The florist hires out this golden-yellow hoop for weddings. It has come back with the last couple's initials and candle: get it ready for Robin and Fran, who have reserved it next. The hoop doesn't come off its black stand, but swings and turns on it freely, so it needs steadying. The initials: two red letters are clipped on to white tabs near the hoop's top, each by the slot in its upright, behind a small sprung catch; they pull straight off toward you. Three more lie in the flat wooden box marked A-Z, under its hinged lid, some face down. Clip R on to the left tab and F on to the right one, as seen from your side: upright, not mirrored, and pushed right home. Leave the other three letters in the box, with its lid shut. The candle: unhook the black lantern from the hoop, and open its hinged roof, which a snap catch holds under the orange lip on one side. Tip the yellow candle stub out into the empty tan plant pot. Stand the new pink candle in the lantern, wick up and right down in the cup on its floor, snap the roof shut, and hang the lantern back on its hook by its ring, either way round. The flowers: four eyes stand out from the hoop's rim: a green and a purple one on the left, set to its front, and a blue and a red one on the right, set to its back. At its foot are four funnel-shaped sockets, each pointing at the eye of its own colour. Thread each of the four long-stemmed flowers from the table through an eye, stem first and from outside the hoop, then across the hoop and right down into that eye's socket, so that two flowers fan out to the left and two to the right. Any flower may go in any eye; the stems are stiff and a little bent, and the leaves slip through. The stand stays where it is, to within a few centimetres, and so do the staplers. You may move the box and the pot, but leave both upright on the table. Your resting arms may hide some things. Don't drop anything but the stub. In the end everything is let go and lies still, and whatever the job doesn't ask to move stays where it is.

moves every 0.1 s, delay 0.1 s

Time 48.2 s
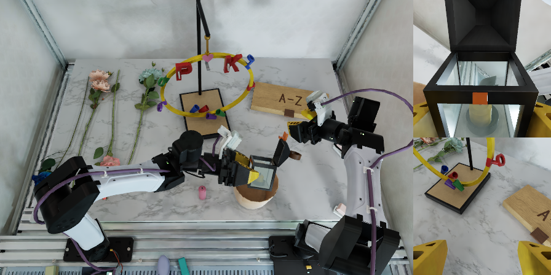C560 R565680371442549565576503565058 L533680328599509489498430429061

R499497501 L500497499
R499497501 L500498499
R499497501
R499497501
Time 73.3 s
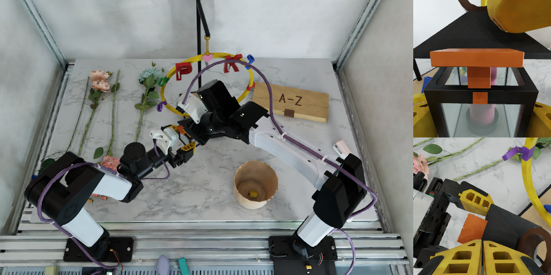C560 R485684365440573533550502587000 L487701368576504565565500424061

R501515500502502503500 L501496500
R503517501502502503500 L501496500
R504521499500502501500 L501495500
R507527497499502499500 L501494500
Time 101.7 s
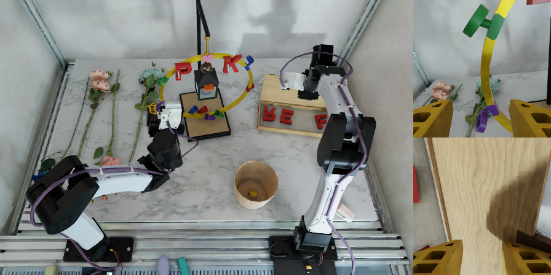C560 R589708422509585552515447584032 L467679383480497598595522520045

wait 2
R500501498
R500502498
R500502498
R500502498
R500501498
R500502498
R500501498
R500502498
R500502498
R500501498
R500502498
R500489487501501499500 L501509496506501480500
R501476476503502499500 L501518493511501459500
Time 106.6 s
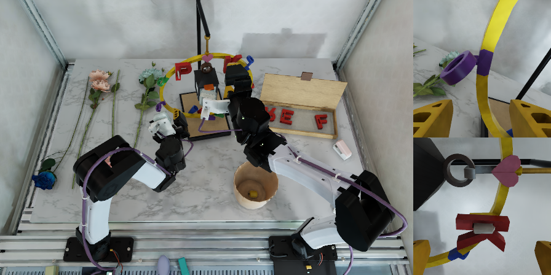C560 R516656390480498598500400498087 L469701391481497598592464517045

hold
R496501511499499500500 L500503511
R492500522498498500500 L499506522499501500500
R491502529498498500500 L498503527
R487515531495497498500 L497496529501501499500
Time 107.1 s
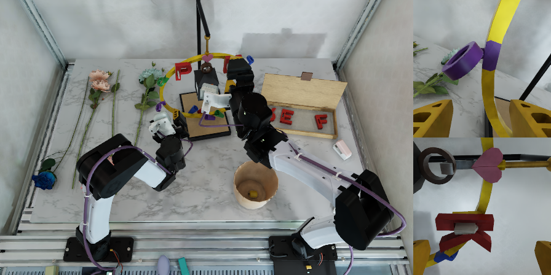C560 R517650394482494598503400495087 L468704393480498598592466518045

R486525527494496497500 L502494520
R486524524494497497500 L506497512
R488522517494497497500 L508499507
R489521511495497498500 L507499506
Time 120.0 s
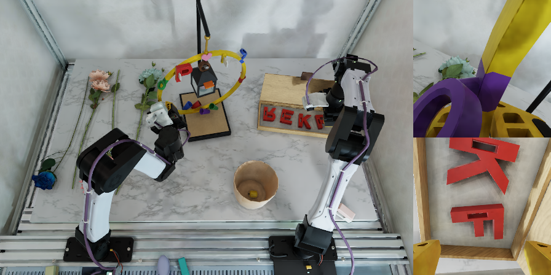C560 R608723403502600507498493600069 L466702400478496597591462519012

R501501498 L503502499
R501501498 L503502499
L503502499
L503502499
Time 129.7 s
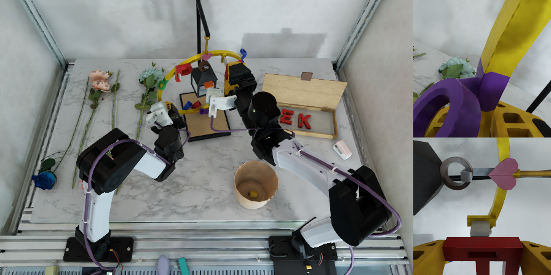C560 R515657395463493593505400495058 L466702400478496597591463519012

R489501505 L503501500
R488499504 L502501500
R487500504 L502501500
R489502502 L502501500
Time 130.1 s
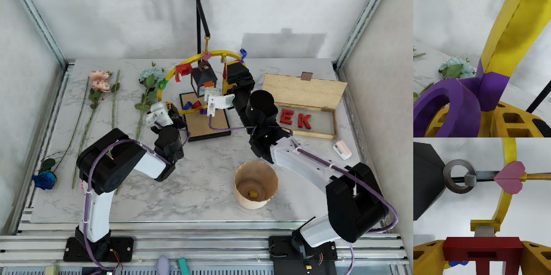C560 R514657397463494593505400495058 L466702400478496597591463519012

R492501502 L502501500
R494499501 L502501500
R494499501 L502501500
R494499501 L502501500
R494499501 L502501500
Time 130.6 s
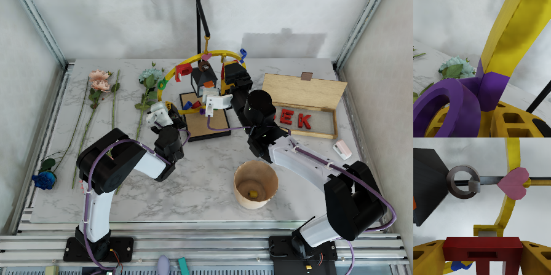C560 R512658397462494592505400496058 L466702400478496597591463519012

R495499501 L502501500
R497499501 L502501500
L502501500
L502501500
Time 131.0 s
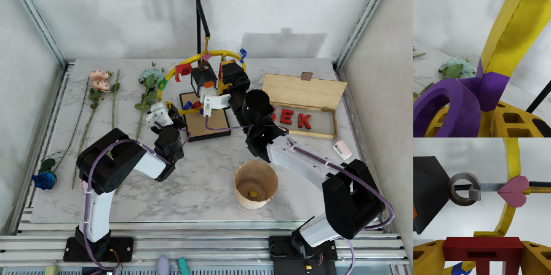C560 R511658397461494592505400496058 L466702400478496597591463519012

L502501500
L502501500
L502501500
L502501500
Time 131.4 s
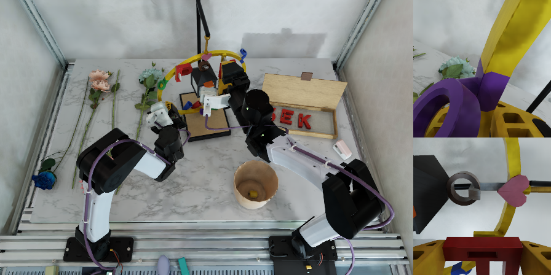C560 R511658397462494592504400496058 L466702400478496597591463519012

L502501500
R501498500 L502501500
R502496500501499501490 L502501500
R502496500 L502501500
R502497500 L502501500
R502497500 L502501500
R502497500 L502501500
R501497500 L502501500
R501497500 L502501500
R501497499 L502501500
R501497499 L502501500
R500497499 L502501500
R500498499 L502501500
R501498499 L502501500
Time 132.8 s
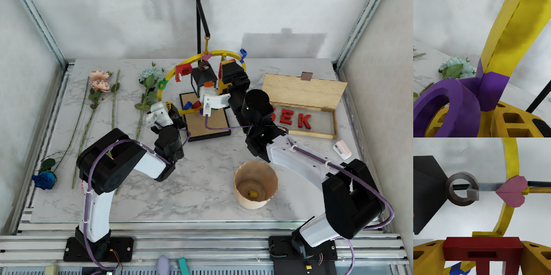C560 R511657397462494592505400495058 L466702400478496597591463519012

L502501500
L502501500
L502501500
R502499500 L502501500
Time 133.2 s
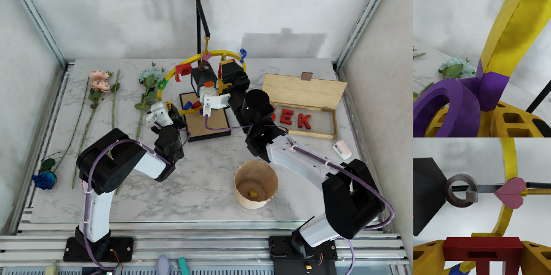C560 R511657397461494592505400495058 L466702400478496597591463519012

L502501500
L502501500
L502501500
L502501500
R502499499497505502490 L502501500
R503498499495510504490 L502501500
R502498499495510504490 L502501500
R501498499496508502490 L502501500
R501501499497505501490 L502501500
R502503500497504500490 L502501500
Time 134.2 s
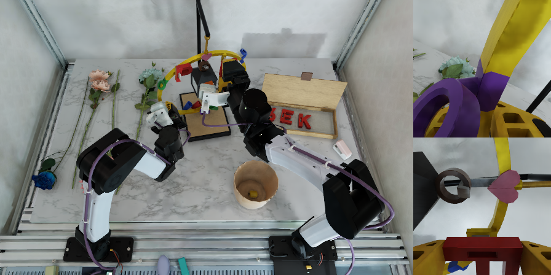C560 R512656397467494594508400496058 L466702400478496597591463519012

R500503499497503500490 L502501500
R499503499497502499490 L502501500
R499502499 L502501500
L502501500
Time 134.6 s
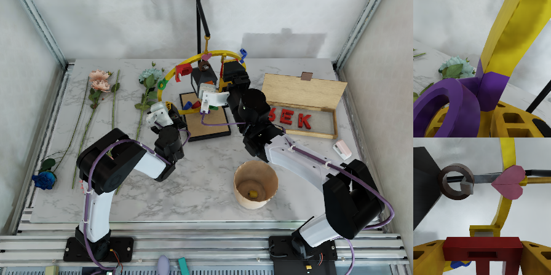C560 R512657398470496595508400498058 L466702400478496597591463519012

L502501500
L502501500
R499498499 L502501500
R499497499 L502501500
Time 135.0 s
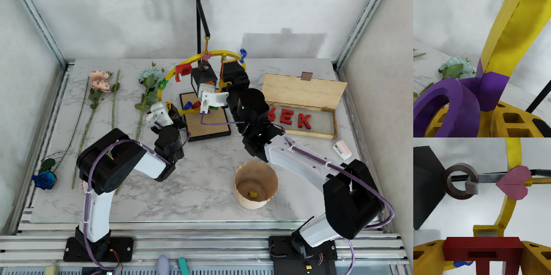C560 R512657398470497595507400499058 L466702400478496597591463519012

R499497499 L502501500
R500498499 L502501500
L502501500
L502501500
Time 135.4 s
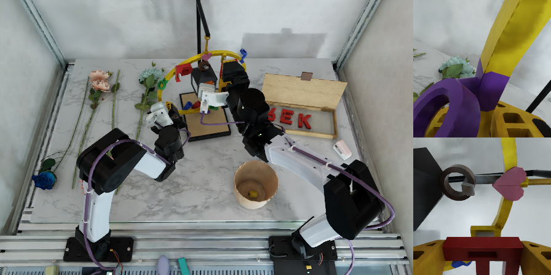C560 R512657397470497595507400499058 L466702400478496597591463519012

L502501500
L502501500
R499501501 L502501500
L502501500
L502501500
L502501500
L502501500
L502501500
L502501500
L502501500
L502501500
L502501500
L502501500
R499502501 L502501500
R499502501
R499502501 L502501500
R499502501 L502501500
R499502501 L502501500
R499502501 L502501500
R499503501 L502501500
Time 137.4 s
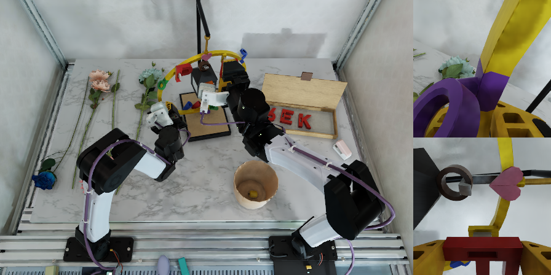C560 R512656397470496595508400498058 L466702400478496597591463519012

R499503501 L502501500
R499502501 L502501500
L502501500
L502501500
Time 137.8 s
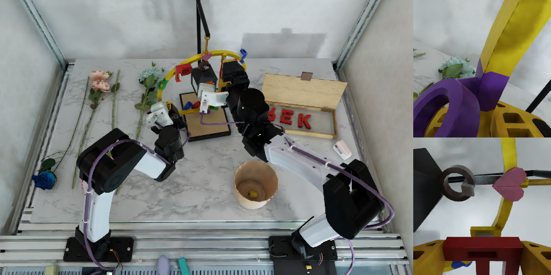C560 R512657397470496595507400499058 L466702400478496597591463519012

hold
hold
R500500499 L502501500
R499500499 L502501500
hold
hold
hold
hold
hold
hold
hold
hold
R501499500 L502501500
R501499499
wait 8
R503500501
R505500502
R506500503500501500490
R508500503
R508500504500502500490
R510500504
R512499505
R513500506500503500490
R513500506500503500490
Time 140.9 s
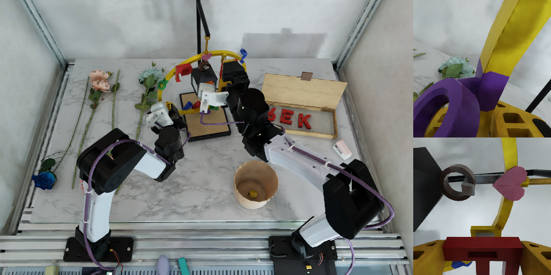C560 R512657398471496596507400499058 L466702400478496598591463519012

R512500506
R513499506500503500490
R513500506500503500490
R513499506500503500490
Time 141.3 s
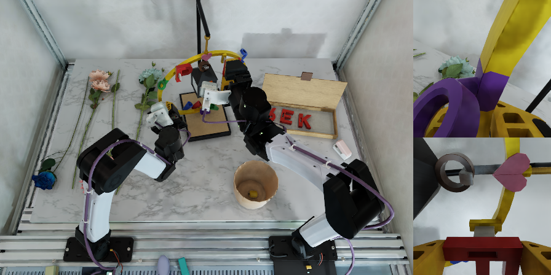C560 R514657399472496596507400498058 L466702400478496598591463519012

R513499506500503500490
R512499505
R509500504
R505499504
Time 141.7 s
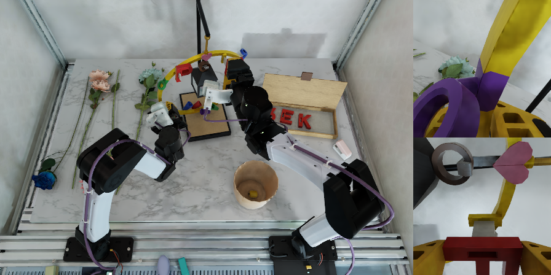C560 R516657400474496596507400498058 L466702400478496598591463519012

R503499504500501500490
R500499504
R497498505500500501490
R496498506
R495499508500499500490
R495499510
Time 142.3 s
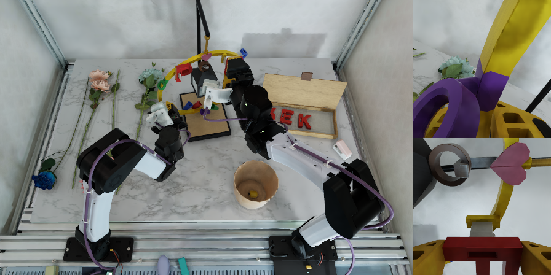C560 R515656400474497596507400498058 L466702400478496598591463519012

R495499512
R496499510
R496498511501498501490
R495498511501497501490
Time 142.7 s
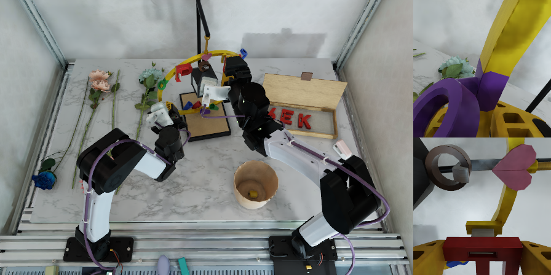C560 R514656402474497597507400499058 L466702400478496598591463519012

R494498511501497501490
R500500500500500500490 L502501500
R500500500 L503502500
L503502500
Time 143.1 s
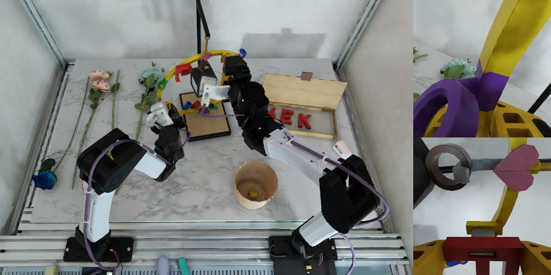C560 R514656402474497597507400499058 L466701400477496597591464520012

L503502500
R500500504 L503502500
R499500507501498500490 L503502500
R499500507 L503502500
R497499509 L503502500
R495499511501497500490 L503502500
R495499511501497500490 L503502500
R500500500500500500490 L503502500
L503502500
L503502500
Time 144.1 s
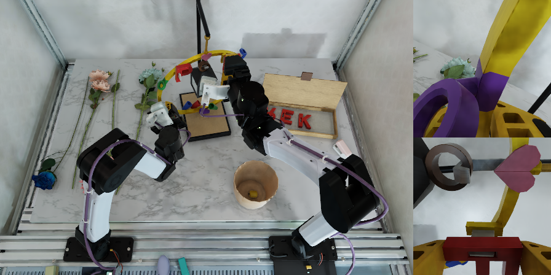C560 R514656403475498597506400499058 L466701400477496597591464520012

R502500501 L503502500
R501500503 L503502500
R500500506500498501490 L503502500
R498499508 L503502500
R495499509501496501490 L503502500
R495498512501496502490 L503502500
R500500500500500500490 L503502500
L503502500
R501500500 L503502500
R502500499 L503502500
R502500499 L503502500
R502500498 L503502500
R503500497 L503502500
R504501496 L503502500
R504501496 L503502500
R502500499500499500490 L503502500
R501500501 L503502500
R500500504501498501490 L503502500
R498499506501497501490 L503502500
R496499508502496501490 L503502500
R495498510502495502490 L503502500
R495498510502495502490 L503502500
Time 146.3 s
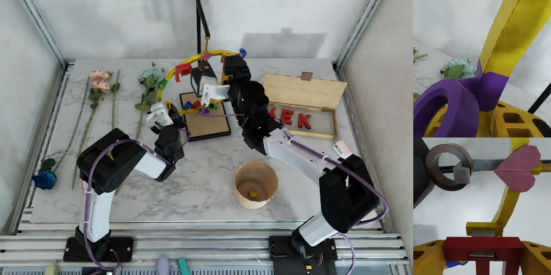C560 R514656403474498597506400499058 L466701400477496597591464520012

R495498510502496502490 L503502500
R495498509502497502490 L503502500
R495498509502497502490 L503502500
R495498509502497502490 L503502500
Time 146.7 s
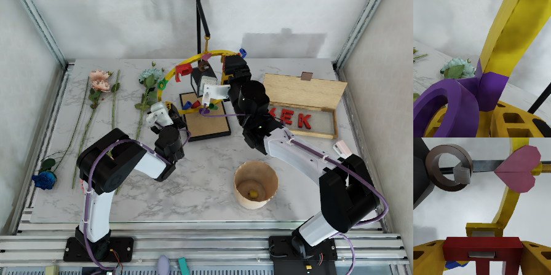C560 R514656403473498596506400499058 L466701400477496597591464520012

R495498509502497502490 L503502500
R495498509502497502490 L503502500
R495498509502497502490 L503502500
R496498507503495501490 L503502500
R498499505504494501490 L503502500
R499499503504492500490 L503502500
R500500500505492500490 L503502500
R501501497506492500490 L502501500
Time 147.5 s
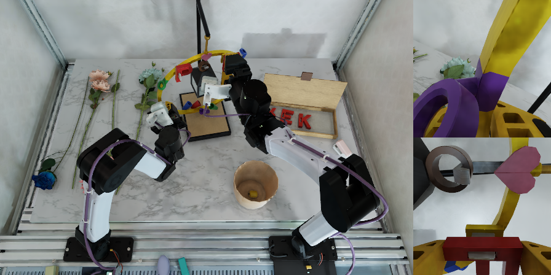C560 R514656403469497595506400499058 L466701400477496597591464520012

R503501495506492499490 L502501500
R503501495505494499490 L502501500
R502502496504496498490
R501502499503498498490
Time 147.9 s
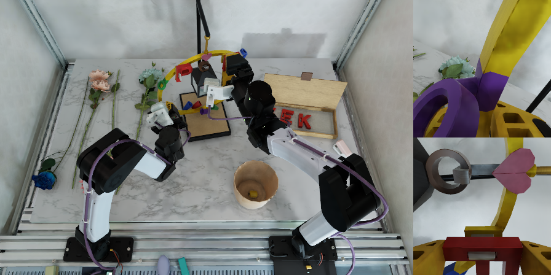C560 R514656403464494593507400496058 L466702400478496597591463519012

R500501501502498499490
R499501504502498499490
R498501507502498499490
R497500509502498499490
R496500511
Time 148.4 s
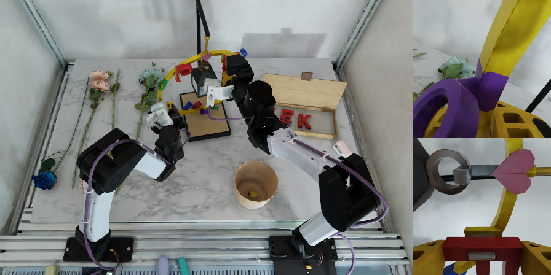C560 R514656403464493593506400495058 L466702400478496598591463519012

R497500510
R498500508
R499500505
R499500505
